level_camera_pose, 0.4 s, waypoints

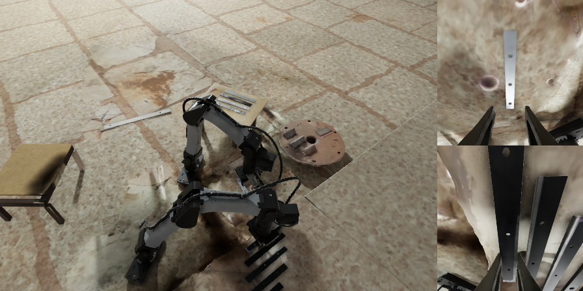R 151 998 478, -1 100 -1, 61 0 -80, 21. L 127 1028 763, 0 100 0, -92 0 -40, 42. Camera 1112, 0 72 69, 100 0 0
R538749369499600499561500420021 L532757441500600500408500460042

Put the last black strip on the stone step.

R538746369499600499561500420033 L532767441499600501408500460042
